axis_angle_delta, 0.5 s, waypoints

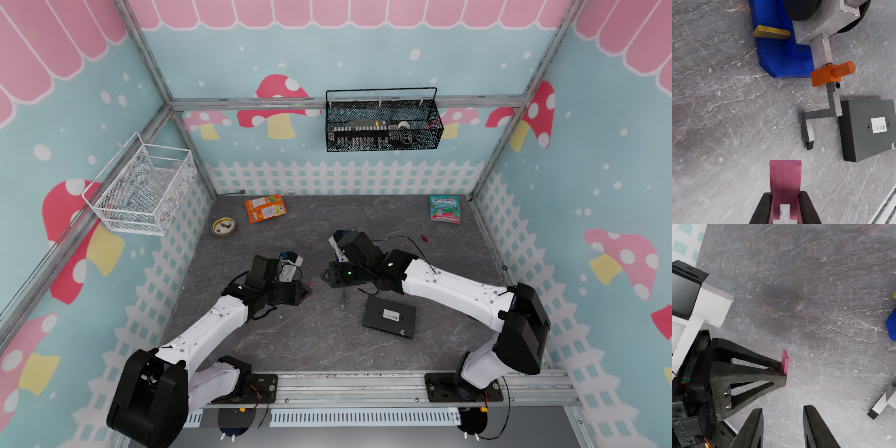R 248 65 183, 30 63 -72, 37 -77 -52, 27. L 238 130 102, 33 -65 -69, -33 -76 56, 15. Camera -125 46 876, 63 -1 -78, -1 -100 0

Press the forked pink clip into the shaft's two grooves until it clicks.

right position: 0.0 0.1 0.0; rotation: 0.71 0.70 0.07 0.2; gripper: 2.6
left position: 0.5 -1.6 3.1; rotation: -0.15 -0.82 -0.55 18.2; gripper: 0.0
